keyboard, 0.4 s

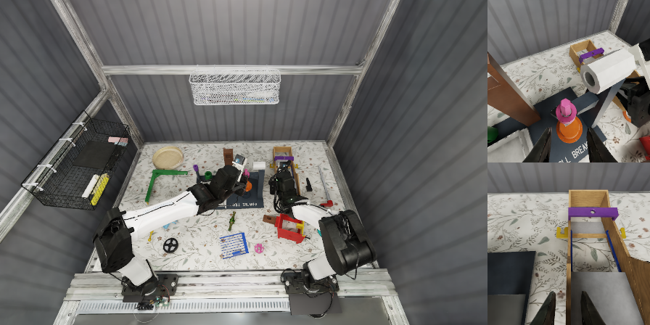R 160 782 525, 1 53 85, 100 0 -1, 24. L -12 671 468, 41 50 76, 87 1 -48, 33. Camera 894, -1 78 63, 100 1 0

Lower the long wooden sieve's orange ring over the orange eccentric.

R> x1 L> a1 f3 w3 k1
